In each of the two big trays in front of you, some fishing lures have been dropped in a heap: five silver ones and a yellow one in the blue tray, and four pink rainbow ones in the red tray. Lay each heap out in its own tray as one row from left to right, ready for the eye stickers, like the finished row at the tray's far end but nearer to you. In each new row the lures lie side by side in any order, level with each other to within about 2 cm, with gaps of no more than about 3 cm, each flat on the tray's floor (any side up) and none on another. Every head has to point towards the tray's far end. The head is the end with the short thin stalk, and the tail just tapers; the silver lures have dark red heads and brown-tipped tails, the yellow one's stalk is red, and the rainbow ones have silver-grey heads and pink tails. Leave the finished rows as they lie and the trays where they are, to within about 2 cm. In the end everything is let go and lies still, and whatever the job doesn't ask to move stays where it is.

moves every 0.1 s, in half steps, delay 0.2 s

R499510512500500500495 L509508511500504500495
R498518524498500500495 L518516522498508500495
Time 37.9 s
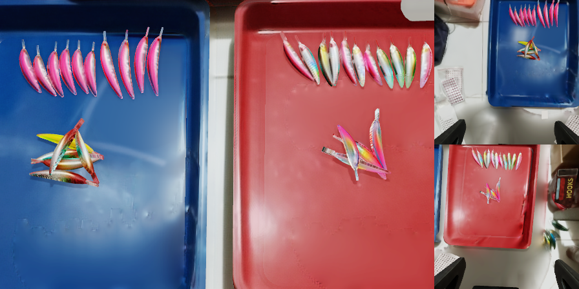C562 R573639321499589545600500502093 L432644315499589546600500502093

R491546547492502499490 L524540541494512501490
R485566569490502499490 L528560557490516501490
R479594588484506500490 L531584572484518502490
R479608600480508500490 L532594580482518502490
R478610614480510500490 L537596592481520506490
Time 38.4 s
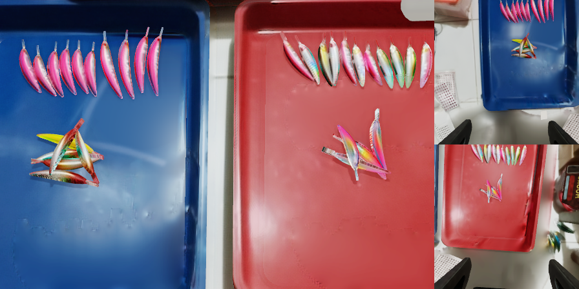C562 R570652330498594534600501503077 L437655324504593537600498493076

R475610622480512500490 L538594598483522506490
R474612614476512499490 L540598599481526508490
R473606608474512499490 L538594596479526508490
R475600600476510499490 L537586588479528510490
R477598590474510499490 L536582574477528510490
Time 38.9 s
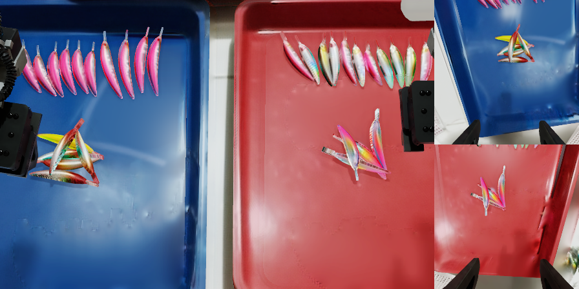C562 R565680351498599512600502499058 L445679341506598517598497479057

R478590572474510499490 L530576559479524510490
R478582558476508499490 L525570551481522510490
R483564528478506498490 L516554536487518509490
R487548509482504498490 L511540525493516507490
R491536487484504498490 L496530500491508505490
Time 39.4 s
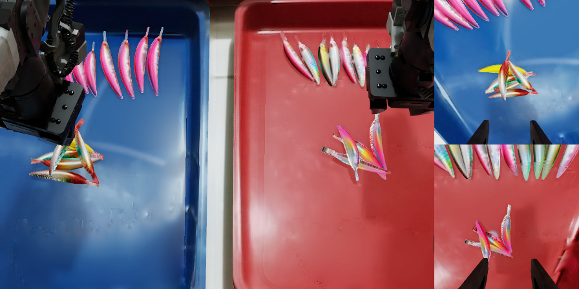C562 R561699369498600503600502495039 L451696355504600506595499468038

R494532481486502499491 L485528490492504503492
R496524479486502499495 L485522490492502503500
R496524479486502499500 L491522487492502503500
R496524481488502499500 L491516489492502503500
R496522481488502499500 L491516487492502503500
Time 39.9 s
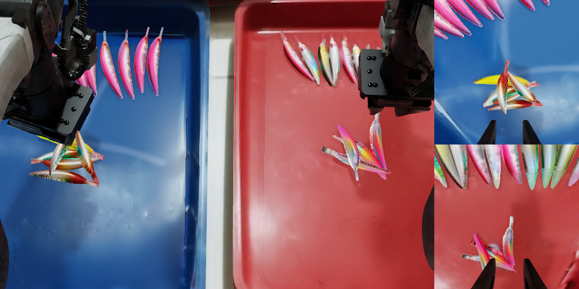C562 R561701370498600502600502494030 L451698355503600506594499466028

R496522481488502499500 L493514487492502503500
R496522481488502499500 L493514489492502503500
R496522481488500499500 L493514487492502503500
R496522481488500499500 L493514487492502501500
R496520481488500499500 L493514487492502501500
R496516481488500499500 L493514487492502501500
R496514481490500499500 L493514487492502501500
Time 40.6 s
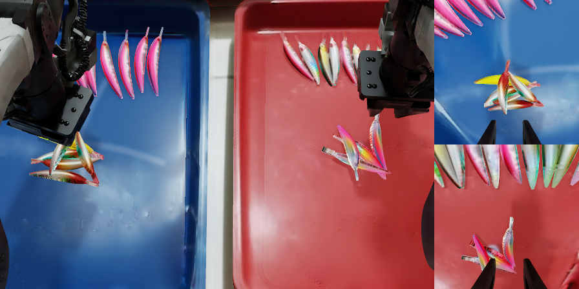C562 R561702369498600501600502494029 L451698355502600506594500466028

R496514481490500499500 L493514487492502501500
R496512481490500499500 L493512489492502501500
R496512483490500499500 L495510489492502501500
R496512483490500499500 L497506492494500501500
R496512483490500499500 L499500492
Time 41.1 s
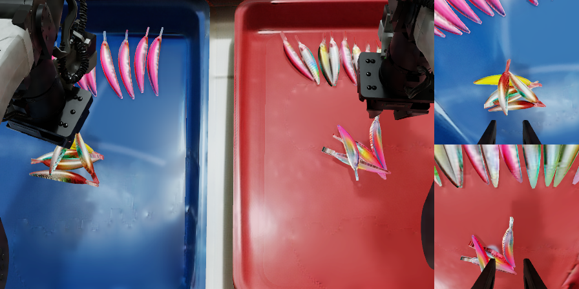C562 R561702369498600500600502494029 L450700355502600504594499465028

R496512483490500499500 L499498492
R496510483490500499500 L499498492
R496510483492500499500 L499498492
R497504488494500499500 L499498492
R499500490 L499498492
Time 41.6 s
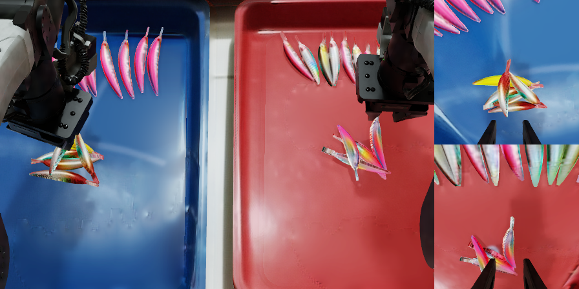C562 R561703368498600499600502494029 L450700355502600504594499465028

R499500490 L499498492
R499500490 L499498492
R499500490 L501498494
R499500490 L500498496
R499500490
R499500490
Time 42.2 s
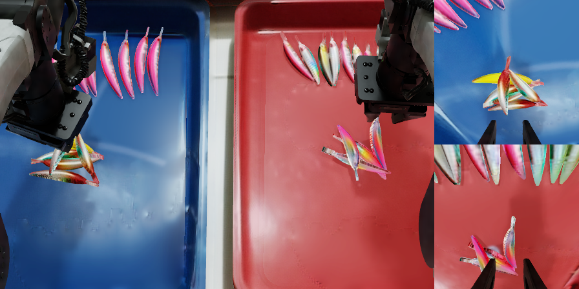C562 R561704368498600498600502494029 L450700354502600502594499465028

R501500492
R501500494
R501500494
R500500496 L500498504
R502500496 L500498504
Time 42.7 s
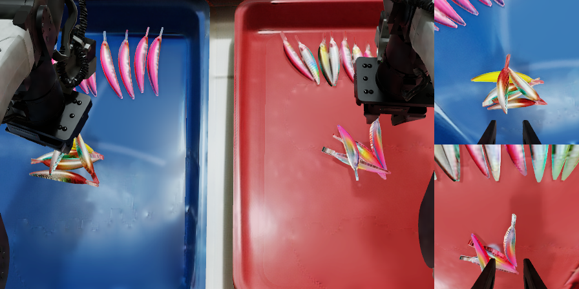C562 R560704367498600497600502494029 L450701353502600501594499465028

L502496504
L500496504
L500496504
R500492502504498498500 L497508510504502500500
R499484508510498499500 L494518515
R499492508510496499500 L490530517504504500500
R499496514514494499500 L488538521504506500500
R498510518514494499500 L488538521506506499500
R498524520512494501500 L492536517508504499500
R497514526514494501500 L497532514508504499500
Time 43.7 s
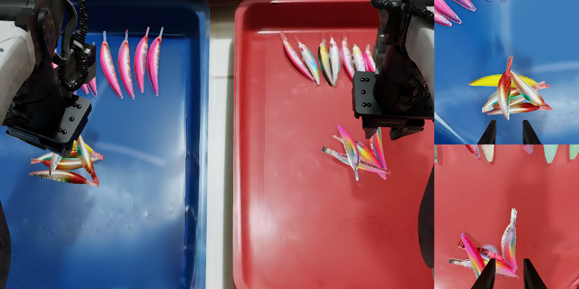C562 R561711363499600490600500494029 L448705354502600499593498464028

R499506530516494502500 L499530512506504499500
R499502528514496501500 L499522514508504499500
R498500524512496501500 L499520512506504499500
R498496524512496501500 L499518510
R498496524512496501500 L499514512506502499500
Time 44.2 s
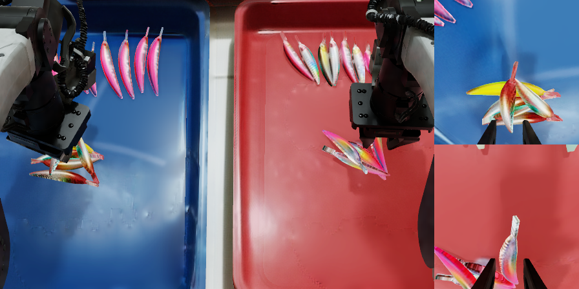C562 R561713363499600491600501494029 L448708354502600499593498464028

R498496524512496501500 L499512510
R498496524512496501500 L499512510
R498496524512496501500 L499512510
R498496520510496501500 L499510510
R498496520510496501500 L499510510
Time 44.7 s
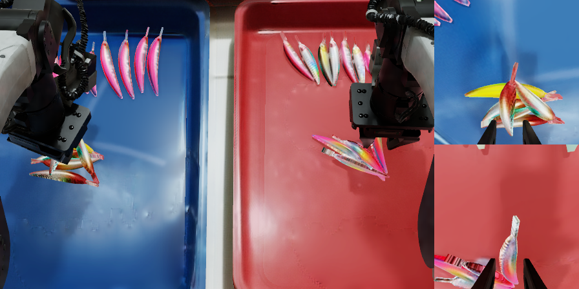C562 R561713363499600491600501495029 L448709354502600500593498463028

R498496520510498501500 L499510510
R498496518510498501500 L499510510
R498496518510500501500 L499510510
R498496518508500501500 L499508508
R498496518508500501500 L499506508
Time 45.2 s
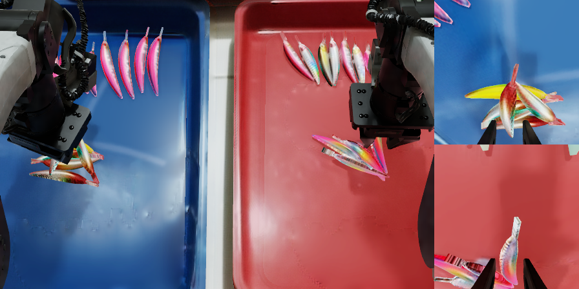C562 R560713363499600492600501496029 L448709354502600500593499463028

R498496518508500501500 L499506506
R498496518508500501500 L499506506
R498496518508500501500 L499506506
R498496518508500501500 L499506506
R498496518508500501500 L499506506
R498496518508500501500 L499504506
R498496518508500501500 L501504506
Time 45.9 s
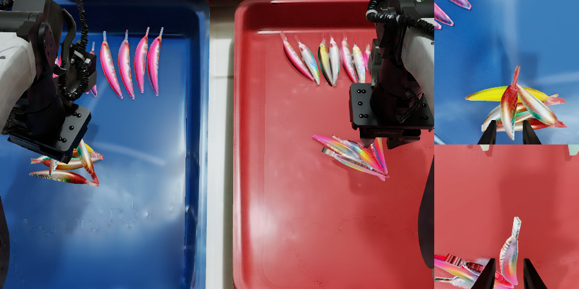C562 R560713363499600492600501496029 L448710354502600501593499463028

R498496518508500501500 L502504504
R498496518508500501500 L502504504
R498496518508500501500 L502504504
R498496518508500501500 L502504504
R498496518508500501500 L502502504
R498496518508500501500 L502504502
R498496518508500501500 L502502502
R498496518508500501500
R498496518508500501500
R498496518508500501500
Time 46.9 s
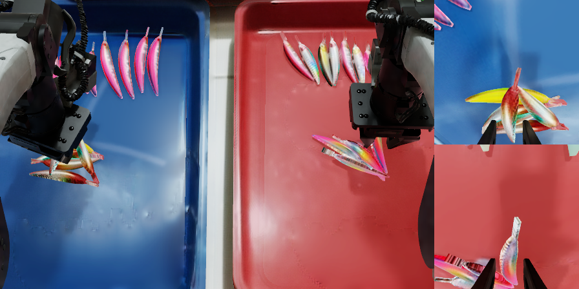C562 R560713363499600492600501496029 L448710355502600501593499463028

R498496518508500501495 L502500504502502500495
R498496518508500501495 L500500502502500500495
R500496518508500501490 L500500502500500500490
R501496510504500500490 L500500502500500500490
R502496502502500500490 L502500502500500500490
R502496496498500500492 L502500502500500500492
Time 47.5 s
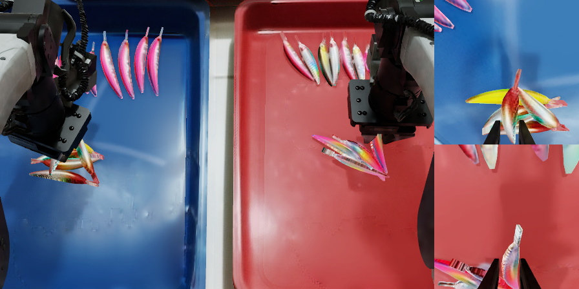C562 R560713367499600497600501496016 L448710355502600502593499463014

R501496494498500500493 L502500502500500500494
R501496492496500500494 L500500502500500500494
R503496492496500500495 L502500502500500500495
R501496490496500500495 L502500500500500500495
R501496492496500500505 L502500500500500500505
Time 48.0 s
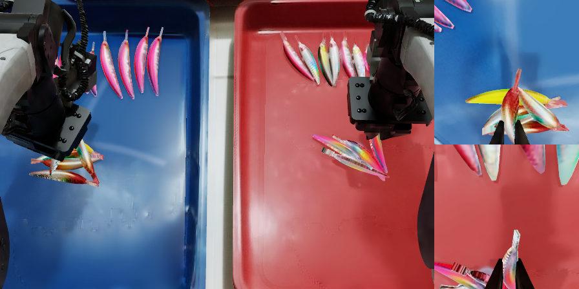C562 R560713367499600497600501496013 L448710355502600502593499463011

R501496492 L500500502
R501496490 L500500502
R501496492
R501496492
R501496492
R501496492
R503496492
R503496494
R501496494
R503496494
R503496494
R501496494
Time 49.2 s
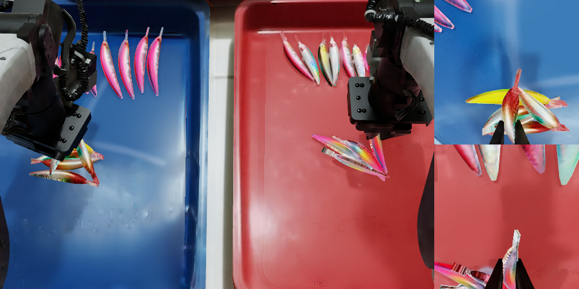C562 R560713367499600497600501496013 L448710355502600502593499463012

R503496494
R503496494
R503496494
R501496494
R501496494
R501496494
R501496494
R503496494
R503496494
R501496494
R501496494
R501496494
R500452498504500500500 L500456500506500499500
R500408500510500501500 L500414502512500499500
R490396477508500501500 L492402477510494499500
R483390452508498501500 L483396448508488501500
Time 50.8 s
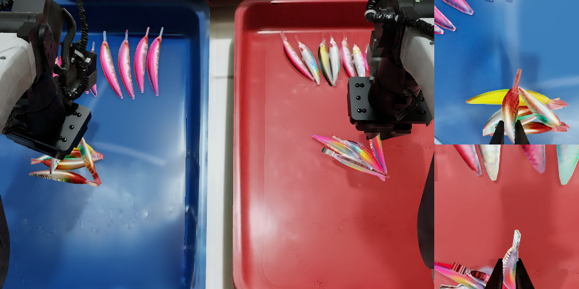C562 R560712367499600497600501496013 L448709356502600502593499463012

R466404422510496501500 L468406418510476499500
R452430400508494501500 L458428399510466499500
R443464391508494501500 L452458386510458499500
R442482399512496503500 L451478394514454499500
R447502412514500503500 L455500409516454500500
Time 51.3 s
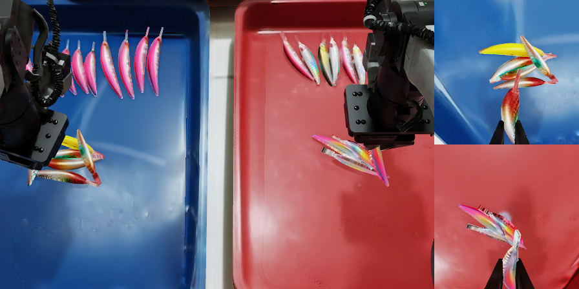C562 R553699351499600498600501502013 L442697340501600503596500474012

R454512425516502504500 L460516425518456500500
R467522452514504503500 L473530455518464500500
R476528475514504503500 L480538478518472502500
R491540493506506503500 L493546493510480501500
R499550494498506500500 L496552496502486500500
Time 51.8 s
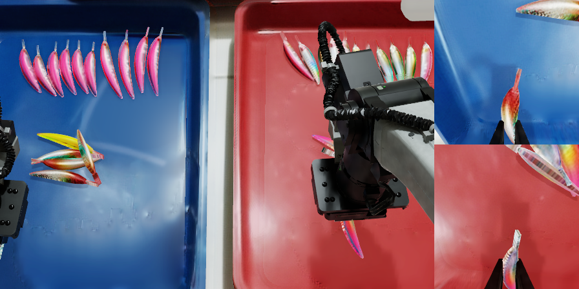C562 R545706332499600497600501507013 L435706320501600501600499497012

R498534500 L498534502502490500500
R500526498 L498524500502492500500
R500518496 L500508500504492500500
R500512496 L500500502506494501500
R501510494 L500500500506494501500
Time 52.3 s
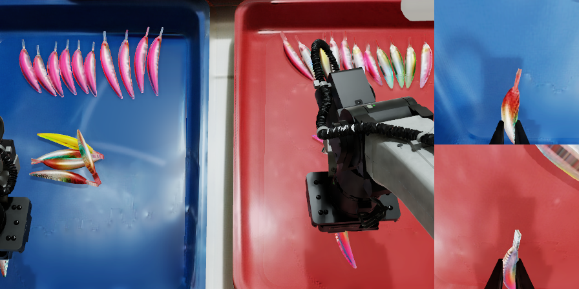C562 R544710332499600497600501506013 L434711320501600500600499499012

R501510494 L500500500504494500500
R501510494 L500500498504494500500
R501510494 L500500498504494500500
R501510494 L500500498504494500500
R501510494 L500500498504494500500
R501510494 L500500498504494500500
R500508496 L500500498504494500500
R500506498 L500500498504494500500
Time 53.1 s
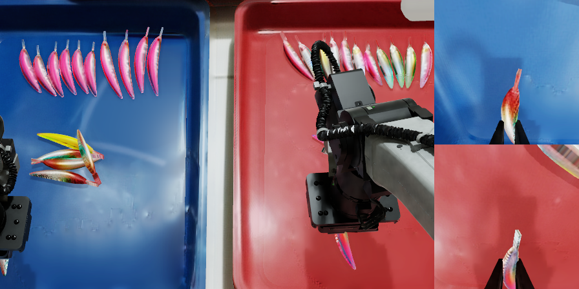C562 R544710332499600497600501505013 L434711320501600501600499499012

L500496500504496500500
L500494504
L500492504
L500492504
L500492504
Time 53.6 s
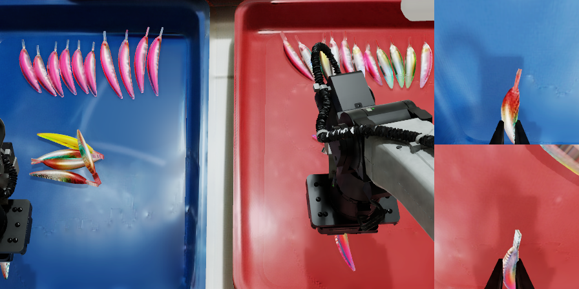C562 R544711332499600497600501504013 L435712319501600500600499501012

L500492502
L500492502
L500492502
L500492502
L500492502
L500492502
L498492502
L498492504
L500494502
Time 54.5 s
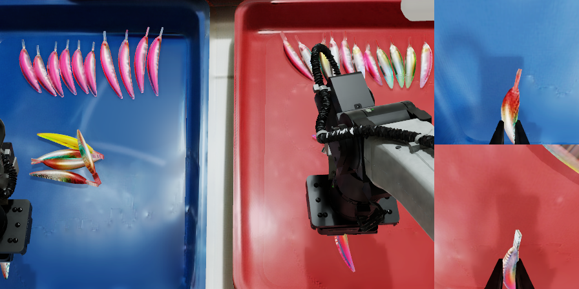C562 R545711331499600497600501504013 L435712319501600501600499502012

hold
hold
R498462502504500500514 L500458502504500500514
R498426504508500503513 L500420502508502501514
R509406511508496501508 L513396507508518501509
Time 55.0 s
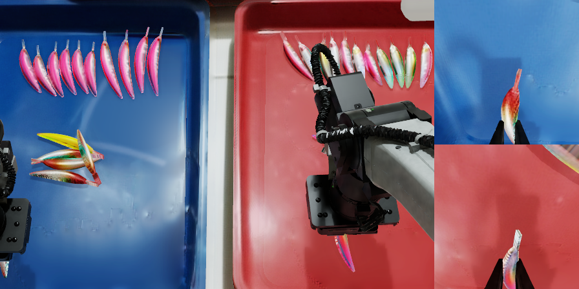C562 R545711331499600496600501504021 L434710320500600503600500502020

R518386518508494501500 L525388513504536500500
R525412529504484500500 L536432520492564501500
R531452527494474499500 L546478523480586502500
R539476530490464497500 L553506530477610504500
R538492536488456497500 L554518538477628504500
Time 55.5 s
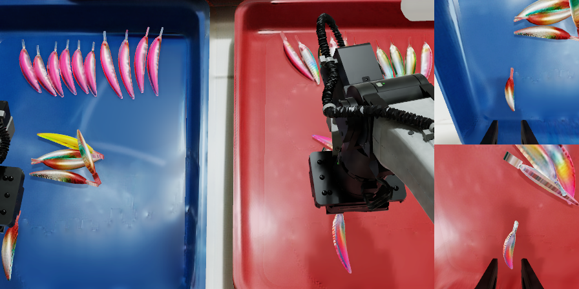C562 R545700337498600501600502509025 L437693327500599512598502482025

R538492540490448497500 L558512542483644504500
R540484544494444499500 L559504550488654503500
R539480548496442500500 L561504551487658505500
R539482546496442500500 L559510550487662505500
R538486542494444499500 L556514544487656507500
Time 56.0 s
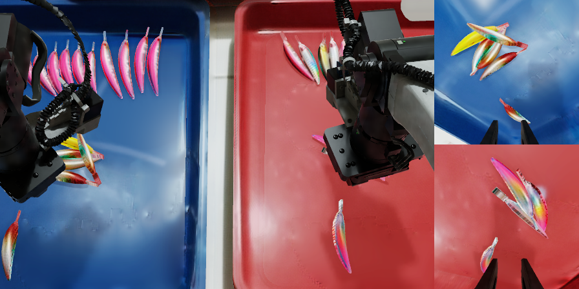C562 R551701348500600498594501535025 L448694341503600506555503417025

R536490540494444499500 L552516540487652507500
R533496534496450500500 L545522531487636507500
R529502527496454498500 L539530526487624507500
R523512512494464497500 L527546509485596507500
R519522506494472499500 L518556498485576507500
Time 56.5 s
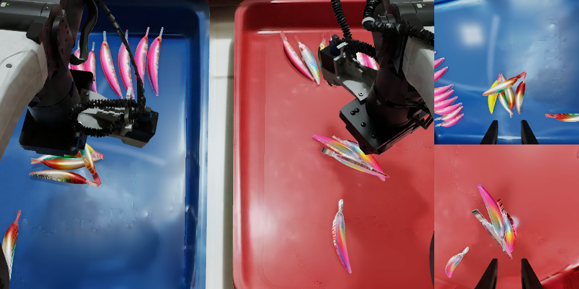C562 R555703359501600499578500563025 L460695355504600505469506405025

R508518497494480499500 L503552488485548505500
R498512496496484500500 L493544489485528505500
R498504498498490500500 L493540489488516503500
R502502498500494500500 L495538491488512503500
R502502498 L499536490488510503500
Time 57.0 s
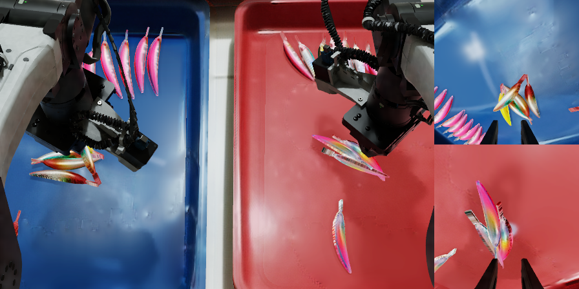C562 R555706359501600496572502569025 L461698355503600502449503414025

R504502498 L499534492490508503500
L499534492490508503500
R504498500 L499534490488508503500
R504498500 L499534490488508503500
R504498500 L499534490488506503500
R504498500 L499534490488506503500
R504498500 L499534490488506503500
R504498500 L499534490488506503500
R504498500 L499534490488506503500
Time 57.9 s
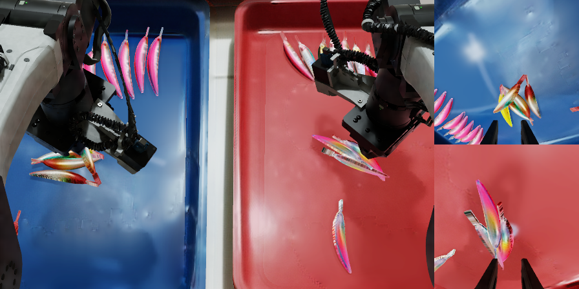C562 R555706359501600496572502570025 L461698355503600502448503415025

L499534490488506503500
L499528492490506503500
L499512494494504501500
L500500496
L500496496
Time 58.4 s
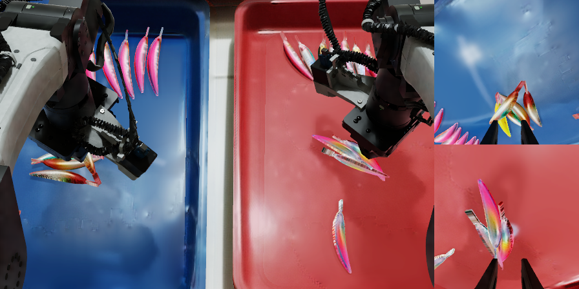C562 R555706359501600496570502571025 L461703354503600497446499416025

L500496496
L500496496
L498496496
L498496496
L500496496
L500496496
L500496496
L500496496
R508482503504504500495 L500492502500502500513
R517466508510510501495 L501486508502502500513
R517476508510514501495 L501504510502502500507
R517486508510516499500 L501524512
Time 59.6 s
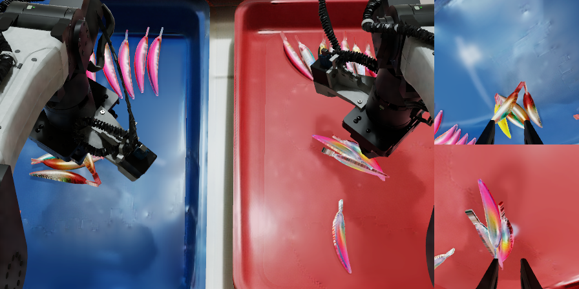C562 R556706359501600496571502571020 L461703355503600498446499416037

R512506503504514500500 L501532506
R508520499500510500500 L501532506
R506518503502508500500 L501526506
R506518501500506500500 L501522508
R506518501500506500500 L501520508
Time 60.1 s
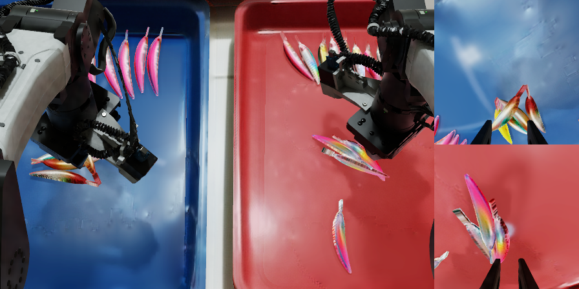C562 R557709359501600496574502568019 L461706355502600496445498416037

R506516503 L502522504
R506520501 L502522504500500500500
R506520501 L502522504
R498518498498504500500 L502518504
R490518497498502500500 L502516504
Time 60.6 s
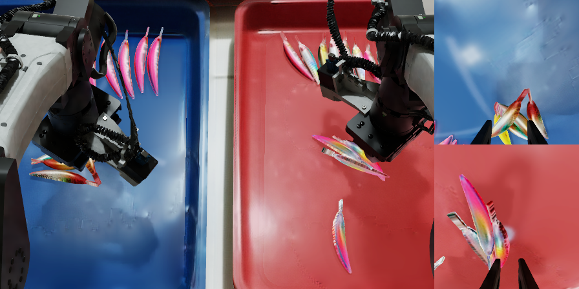C562 R557710359501600497574501567019 L461708355502600496445498416037

R492516497 L500512504
R496516498 L500512504
R496514498 L502510504
R496514498 L502510504
R496514498 L500510502
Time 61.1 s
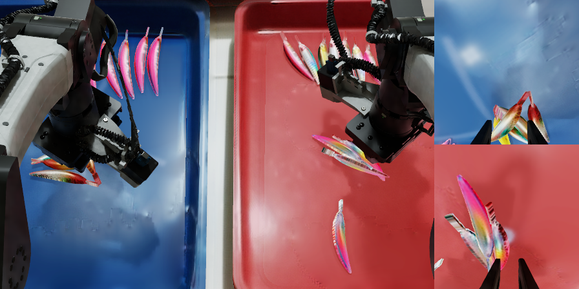C562 R557711359501600497574501567019 L461709355502600496445498416037

R496514498 L500510502
R496514498 L500510504
R496514498 L502508504
R496514498 L502508504
R496514498 L502508504
R496512496 L502508504
R496512496 L502508504
R496512496 L502508504
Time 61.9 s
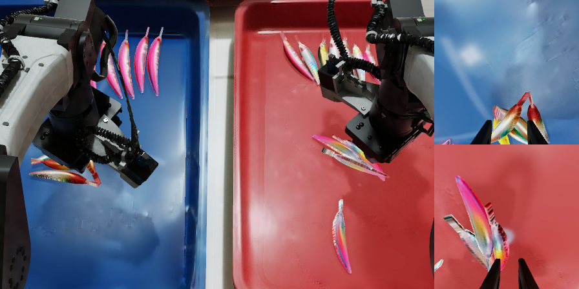C562 R557711359501600497575501566019 L461709355502600496445498416038

R497512494 L500508504
R497512494 L500508502
R497512494 L500506500
R497512494
R497512494
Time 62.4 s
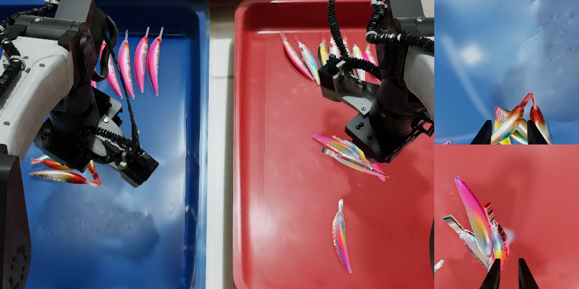C562 R557711359501600497575501566019 L462710355502600497445499416038

R497512494
R497512494
R496512496496498500512 L500500500498500500495
R496512496496498500512 L500500500498500500495
R495510493496498500507 L500498500500500500490
R491512491496498504500 L500496502500500500490
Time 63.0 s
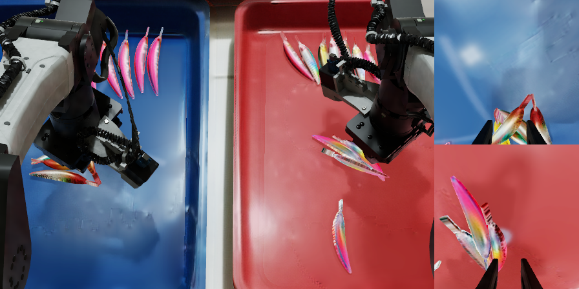C562 R558711359503600498575499566030 L462711355502600496445498416031

R491512491496498504500 L500494502500500500490
R491512491496498504500 L500494502500500500490
R491512491496498504500 L500494502500500500490
R491512489494498503500 L500494502500500500491
R491512489494498503500 L500494502500500500493
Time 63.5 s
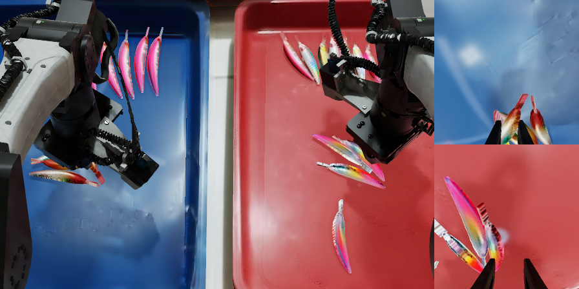C562 R558711360503600498575499566030 L462711355502600496445498416013

R491512491494498503500 L500494502500500500494
R491512491496498504500 L500494502500500500495
R491512491496498504500 L500494502500500500495
R491512491496498504500 L500494500500500500505
R491512491494498503500 L500496498
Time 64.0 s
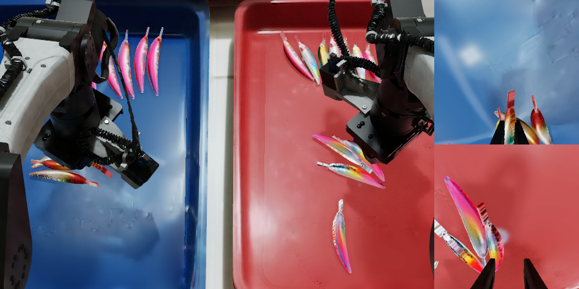C562 R558711360503600498575499566030 L462711356502600497445499416011

R491512491494498503500 L498498496
R491512491496498504500 L498498496
R491512491496498504500 L500498496
R491512491496498504500 L498498496
R491512491494498503500 L498498496
R491512491494498503500 L500498496
R491512491496498504500 L498498496
R491512491496498504500 L498498496
R491512491496498504500 L498498496
R491512491494498503500 L498498496
R491512489494498503500 L498498496
R491512491496498504500 L498498496
R491512491496498504500 L498498496
R491512491496498504500 L500498496
R491512491494498503500
R491512489494498503500
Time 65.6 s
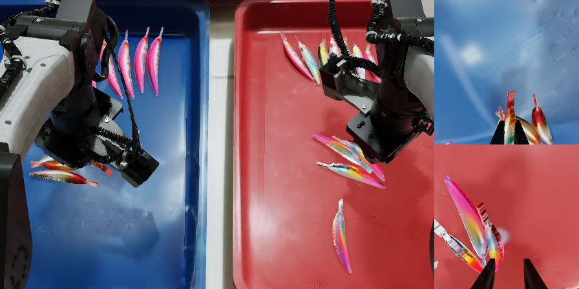C562 R558711360503600498575499566030 L462710356502600497445498416011

R491512491496498504500
R491512491496498504500
R491468491500498504500 L500458502506500501500
R491424491504500504500 L500420504510500499500
R489400491504512504500 L498406502512490499500
R487378491504522504500 L496400496512480497500
R484400498502544504500 L490422483512460497500
